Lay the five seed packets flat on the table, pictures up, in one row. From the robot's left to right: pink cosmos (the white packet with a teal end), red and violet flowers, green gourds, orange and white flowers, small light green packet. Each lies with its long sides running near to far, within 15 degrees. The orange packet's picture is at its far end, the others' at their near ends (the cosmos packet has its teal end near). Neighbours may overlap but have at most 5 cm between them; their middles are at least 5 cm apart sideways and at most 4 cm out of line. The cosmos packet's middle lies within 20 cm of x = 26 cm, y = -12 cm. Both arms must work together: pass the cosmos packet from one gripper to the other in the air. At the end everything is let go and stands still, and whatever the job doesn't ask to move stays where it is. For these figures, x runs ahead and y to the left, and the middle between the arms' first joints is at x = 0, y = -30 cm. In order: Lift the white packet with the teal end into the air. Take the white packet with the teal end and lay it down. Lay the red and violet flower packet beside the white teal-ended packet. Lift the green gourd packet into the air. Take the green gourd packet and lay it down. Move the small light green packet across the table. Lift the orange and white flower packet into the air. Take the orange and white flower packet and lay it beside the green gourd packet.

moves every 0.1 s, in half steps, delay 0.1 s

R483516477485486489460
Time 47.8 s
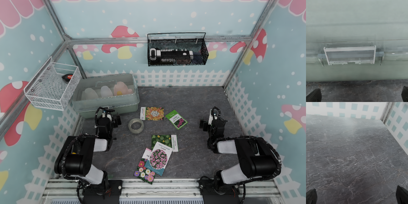C551 R592699377522537590597483484096 L427695380482531593598502518096

R465530451473474478460
R443530423464458467460
R427520408463448458461
R423516403468444454470
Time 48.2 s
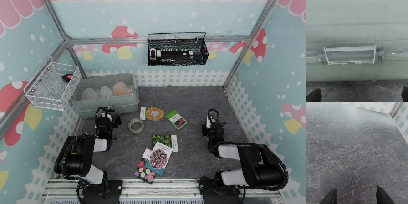C551 R587702370515545588596472498038 L427695380482531593598502518096

R426522400469444452489
R432530399470444449500
R437530400474446448500
R439526405480448446500
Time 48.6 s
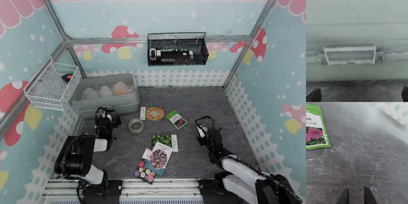C551 R573701356497551586584454530018 L427695380482531593598502518096

R445524410485450444500
R450522418492456445500
R457516426498460449500
R460514434504462454500
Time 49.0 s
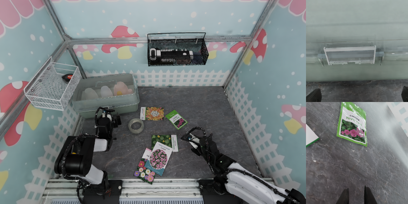C551 R558702343482556581558440555018 L427695380482531593598502518096

R460510440507464457500
R457506443511464460500
R452504447514464463500
R448500447518462463500
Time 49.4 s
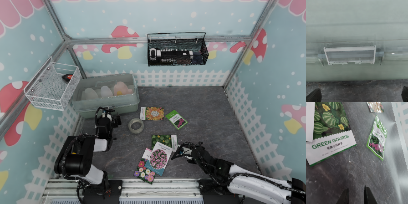C551 R548704331471558576528430565018 L427695380482531593598502518096

R442498447520460463500
R431496441525454463500
R420492436528450466500
R424492441526454473500
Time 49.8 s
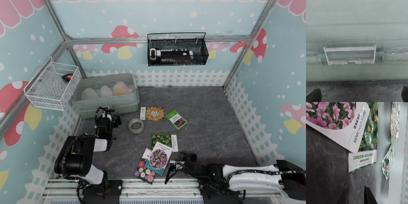C551 R538709319464562570491423564018 L427695380482531593598502518096

R432494449525460480500
R448486468518474491500
R461484481513484495500
R473478495509494501500
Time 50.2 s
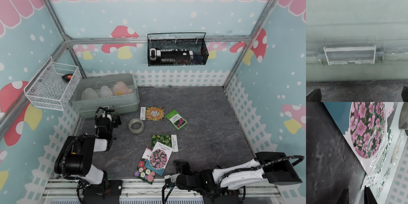C551 R530712309458563565465422552018 L427695380482531593598502518096

R479476501508498504500
R487478505507502506500
R489480504507502506500
R489480504506502504500
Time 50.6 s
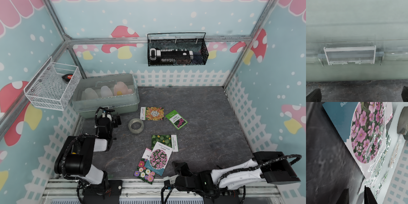C551 R528712309457562565463422550018 L427695380482531593598502518096

R489482504506502504500
R491484504504502505500
R494490502
R498496501
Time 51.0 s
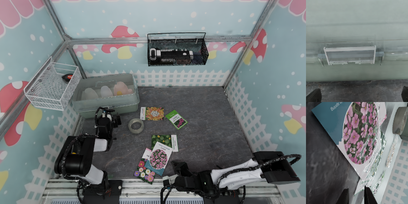C551 R527710309456560567465420549018 L427695380482531593598502518096

hold
hold
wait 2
R489524504
R478546508
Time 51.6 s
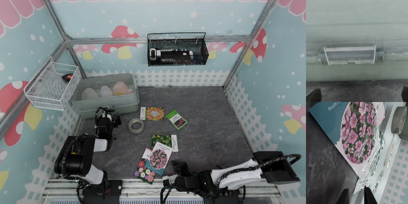C551 R527710309456560567466420549018 L427695380482531593598502518096

R479546508
R487544505
R488538502496500508500
R495534504
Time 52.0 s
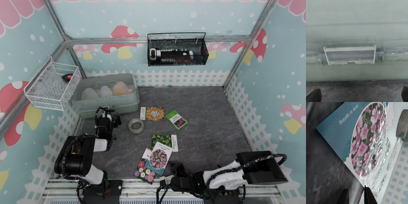C551 R523716310457559568464420548018 L427695380482531593598502518096

R498524505
R495516508
R491516510496498495500
R486516509496498495500
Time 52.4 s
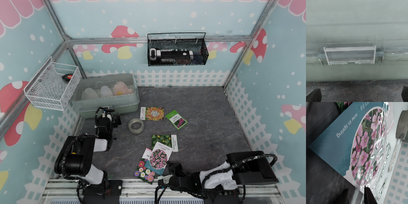C551 R521718311456557569468418547018 L427695380482531593598502518096

R491516504495496493500
R494516502494496496500
R494516502494496496500
R491516505494496496500
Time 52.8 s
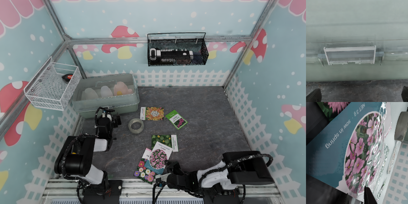C551 R518718313456557569468418547018 L427695380482531593598502518096

R489516504493496494500
R491516504493496494500
R496516501493496494500
R502516499494496496500
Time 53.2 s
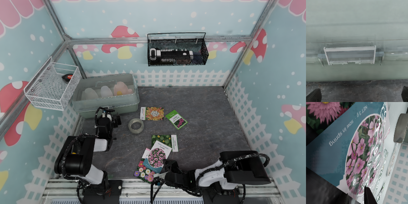C551 R516718314456557569467418547018 L427695380482531593598502518096

R506516498494498496500
R506516498494498496500
R506516498494498496500
R507516497496498495500
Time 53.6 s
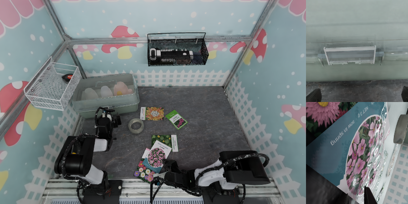C551 R515718314455558569467418547018 L427695380482531593598502518096

R507516497496498495500
R507516497496498495500
R509514496495498493500
R511514496497498493500
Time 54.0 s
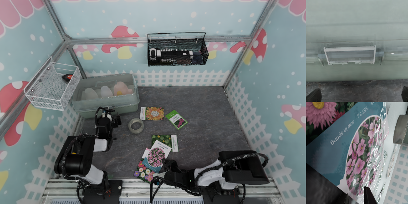C551 R515718314455557568468418548018 L427695380482531593598502518096

R511514496497498493500
R511514496497498493500
R511514496497498493500
R507504497497498493500
R504492499498498494500
R502486499507498495500
R500482500516498498500
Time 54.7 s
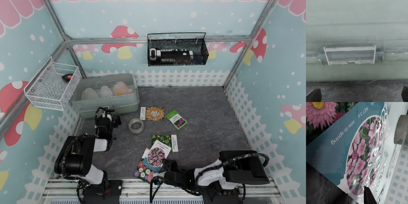C551 R515718314455558568467419548017 L427695380482531593598502518096

R496476501527498503500
R495472504534500504500
R492468507538500509500
R490464508538500511500
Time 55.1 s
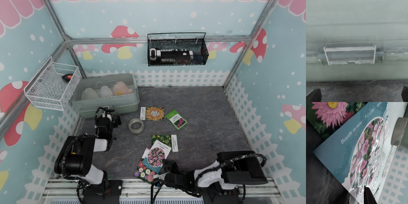C551 R515718314455554571464416541017 L427695380482531593598502518096

R486458509538500516500
R485454510538500516500
R486456509530502517500
R488456509522504518500
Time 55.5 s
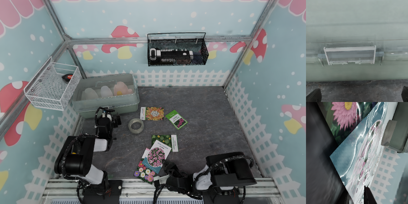C551 R514717314451543576462411526017 L427695380482531593598502518096

R490460508515506516500
R493462509512508515500
R495464508510510515500
R495464508510510515500
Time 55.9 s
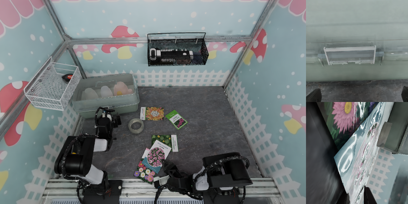C551 R514716314450540577462410522017 L427695380482531593598502518096

R494466507508510516500
R494470507508508514500
R493476505504506511500
R494484502501504508500
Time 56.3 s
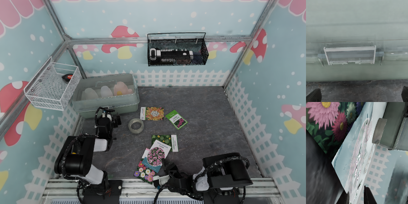C551 R514714315451536580466408520017 L427695380482531593598502518096

R494490500
R493492498
R493494498
R496496500
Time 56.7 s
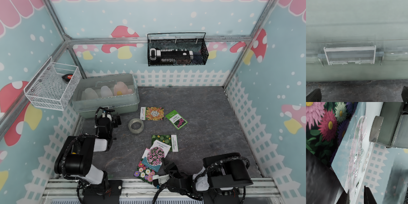C551 R513712315451534581468407520017 L427695380482531593598502518096

hold
hold
R502504499
R502504499
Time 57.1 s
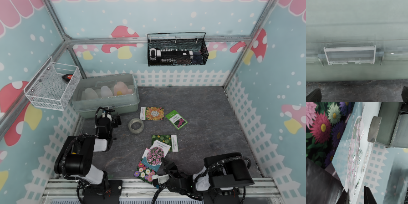C551 R513712315451534581469407520017 L427695380482531593598502518096

hold
hold
R497502499500498500482
R497500499500498500482
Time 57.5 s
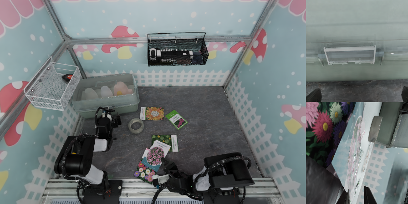C551 R513712315451534581469407520011 L427695380482531593598502518096

R496496501500498500495
R494494502
R497484499
R501478497
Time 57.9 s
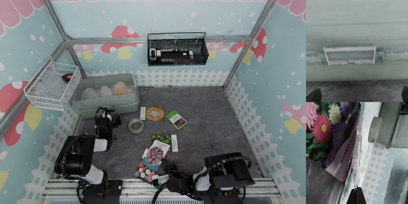C551 R513711315451534580469407520000 L427695380482531593598502518096

R502462499
R502454499
R502456499502500493500
R504462500503500490500
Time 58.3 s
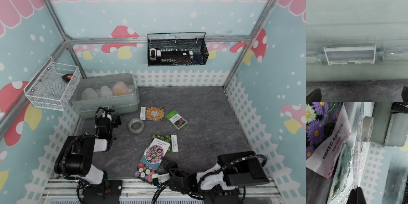C551 R512703315449532580474406521000 L427695380482531593598502518096

R506482500501500487500
R508492499503500486500
R506500500502500489500
R504502499503500490500
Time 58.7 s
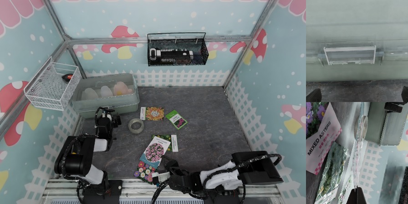C551 R512699315450533580472406521000 L427695380482531593598502518096

R502502499502500495500
hold
R497496499
R497496499
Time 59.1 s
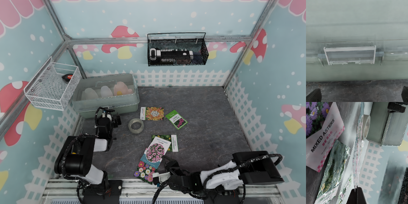C551 R513699315451534580470407521000 L427695380482531593598502518096

R497496499
hold
hold
hold
hold
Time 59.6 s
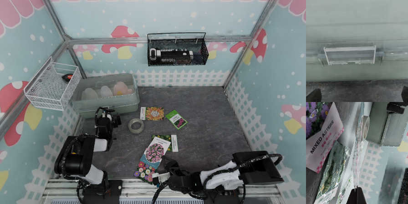C551 R513699315450534580470407520000 L427695380482531593598502518096

R485494501499486503500 L505508492495500491469
R470486499495472508500 L511516483489500481469
R463482505493462515500 L519512471485498471484
R468482512492456518500 L525504465485498465500
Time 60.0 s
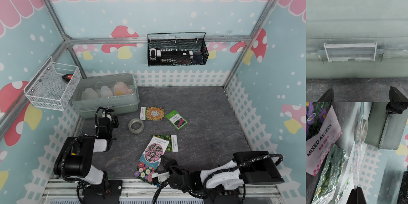C551 R511698315446534577469407519000 L427696378483534593598498519066

R473486514492454518500 L531500463485500461500
R473486512490454519500 L535504461485500459500
R471482509491454521500 L536508459481500456500
R471482507491454521500 L540506457481500454500
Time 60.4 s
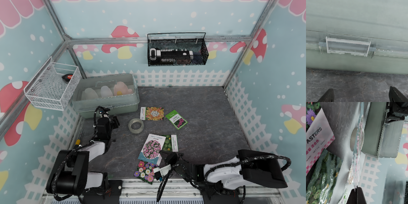C551 R509697322434533568472406520000 L431692374488538592596482520066

R472482506491454521500 L541502457482500451500
R474484504492454518500 L543498456483500449500
R473488502492452518500 L547494455483500444500
R471490502491452516500 L549488454483500442500
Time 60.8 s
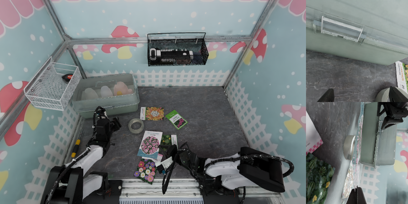C551 R507694328423530557477405520000 L436691367497545589590462522066

R468486506490452519500 L551484455484502440500
R464474507491452522500 L553480454483500438500
R465472509492450524500 L553478454485500437500
R467476508491448522500 L555476454485500437500
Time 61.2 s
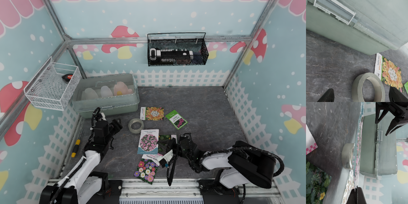C551 R505694334414528543480405523000 L443687361510548587576439524066

R467478510491446522500 L551478455485500437500
R467478510489446523500 L551480455485500437500
R469480514488444524500 L550482456485500437500
R470480516484442525500 L551486453483500438500
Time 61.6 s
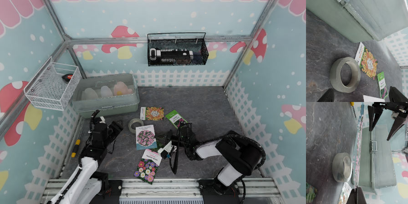C551 R501692341406521526485404524000 L450683354524545586555421526066

R470482522481440524500 L548494452483500438500
R471484526481440524500 L546502451481500439500
R472486528481442522500 L543510450480500441500
R475492529480446520500 L543508450481502443500
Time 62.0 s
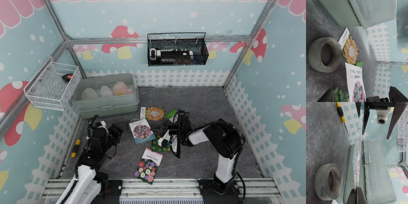C551 R494688351401510503492404527000 L457678348537537585529408528066

R481500524482456515500 L540506459486502452500
R486506520485466510500 L533500468491502459500
R495512510489476504500 L529494491498502471500
R500516506490482502500 L526486512507500478500
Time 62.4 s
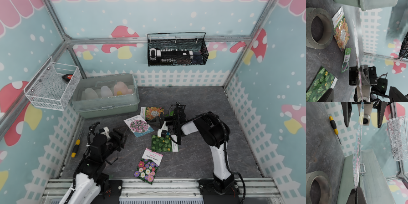C551 R489686359401500486496404529000 L463677341547531582509405531066

R506520498491488499500 L527492533508498486500
R509524495490490497500 L530498544507498491500
R511524494490492497500 L526506548504496494500
R511524494492494496500 L523506545507496495500
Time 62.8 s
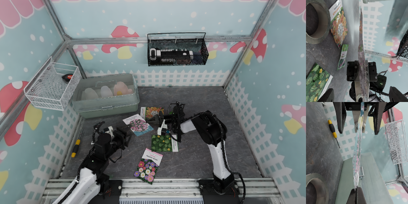C551 R488685360402498482497404529000 L468679345550530581504406533066

R509524496492494495500 L519506533503498497500
R509524496492496495500 L514512525500498500500
R507524497492496495500 L508504516
R506520498492498496500 L506494511
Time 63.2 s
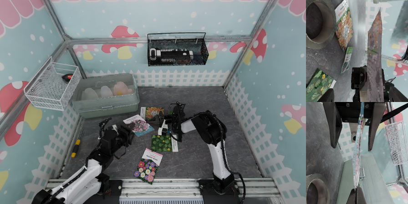C551 R489686360402498481496405530000 L471685349550535579506407537066

R503512497495498498500 L503482507507498497500
R501506497 L500482506507498495500
L500486506505498496500
L500488504
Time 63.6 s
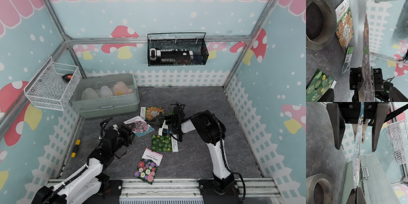C551 R489688360402499479494406532000 L472685350550534580506407536066

L500492504
L499494503
hold
hold
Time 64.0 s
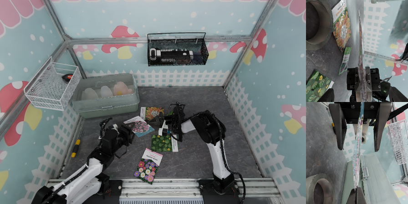C551 R489688360402499479494406532000 L472684350550532580504406535066

hold
L502498499500500500460
L503498497500500500460
L503498497500500500460
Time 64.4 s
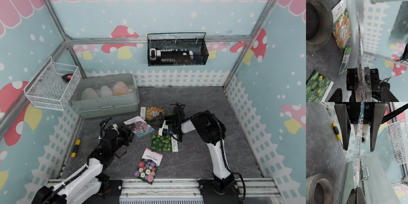C551 R489688359402499479494406533000 L472684350550532581504406535037

L503498497500500500473
L501500497501500502485
hold
hold
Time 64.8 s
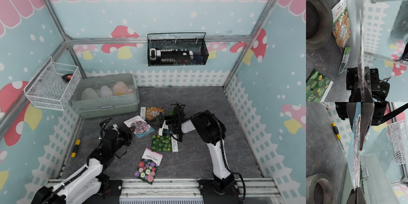C551 R489688359402499480495405532000 L472684350550532581504406535004

hold
R499500498497500499533
R499500498497500499533
R500500500497500499522
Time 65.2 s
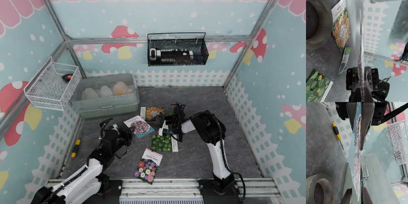C551 R489688359402499479494406532021 L472684350549532581504406535004

hold
hold
R500496500
R528496507
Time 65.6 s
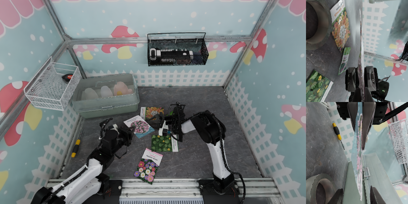C551 R489689359402499479494406534032 L472683350549532581505406534004

R558496512
R577500518499516492500 L504510483499516503497
R580498519499530485500 L507518467500530506497
R585484509500542478500 L497528452501540508497
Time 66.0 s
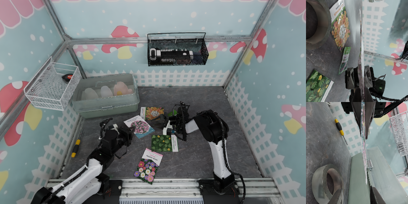C551 R498692361401502485492408539032 L472683350551531580506406533004

R592474510503550475500 L488540440501544508497
R609484510501560470500 L482546436501544508497
R623500516497566465500 L485546433501546508497
R633514512497570463500 L488542434501546508497
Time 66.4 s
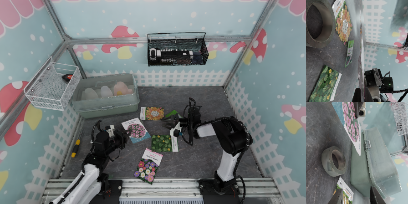C551 R514688361401514510492410543032 L467685345560530574514405527004

R640520507495570463500 L492540433503546507497
R622520506499560468500 L489542431503546507497
R602514504501550474500 L488542430504544505497
R568510504502534482500 L489536436503540503497
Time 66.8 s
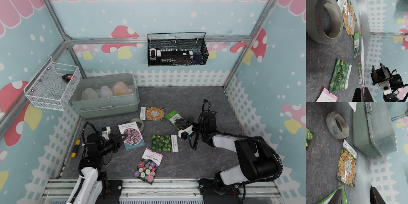C551 R534688361413529541494412548032 L460689339567531567523405520004

R548508501504522488500 L491528441504536500497
R527502503504512494500 L494514451506532500497
R514498503507506495500 L495500459510528498497
R506492504507502497500 L499494462510526498497
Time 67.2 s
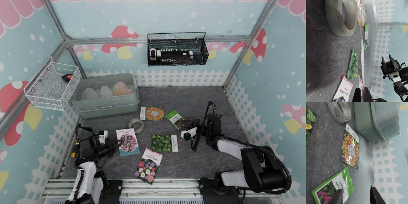C551 R541690360421534550494414550032 L455696333573535559530406518004

R504490505507502497500 L501494463510522498497
R503490503507500497500 L502494465509520496497
R503488503508500499500 L502492465509520496497
R503488503508500499500 L499492468509520495497
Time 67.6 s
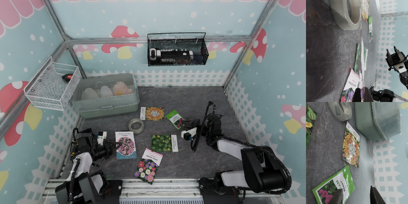C551 R542690360421535551494413550032 L453698330576537553535407514004

R503490503506500500500 L500490470511520496497
R501494502 L500494466511520494497
R501496502 L499494464509520496497
L492500462507522497497
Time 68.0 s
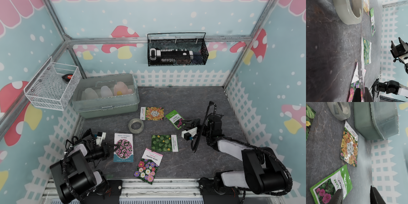C551 R542689361421534552494412548032 L450700328580537548539408506004

L488506457506526500497
L481514460500522496497
L478520463495516491497
L486528473495510491497
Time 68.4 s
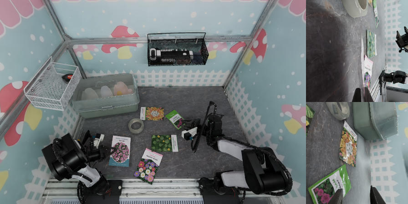C551 R542689361421533552494412547032 L445705324583538541542409499004

L497536482495506493497
L509524484495504491497
L512512487493500488497
L514498486491498486497
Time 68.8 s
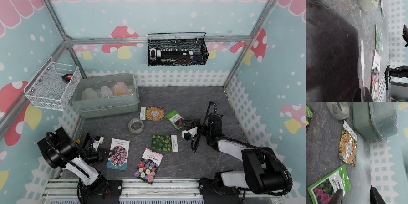C551 R542689361421533552494412547032 L442711323584539538543410498004

L513494489493498488497
L511492489494498489497
L511492489494498489497
L511492489495498491497
L511492489495498491497
L511492489495498491497
